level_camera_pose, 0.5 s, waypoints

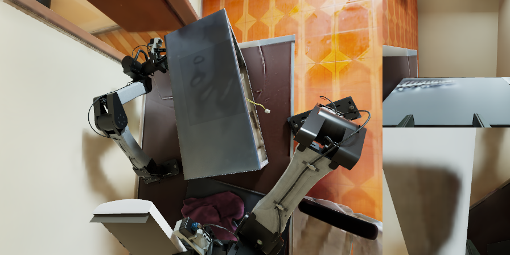R -255 497 -251, -99 9 -14, -2 78 63, 31. L -387 694 413, 96 0 29, 0 -100 0, 55. Camera 842, -40 91 13, 91 40 0
R436624187401509486498578563031 L403673353596500529500400500055

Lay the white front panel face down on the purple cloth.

R441653178402513487506587548000 L403673353596500529500400499056
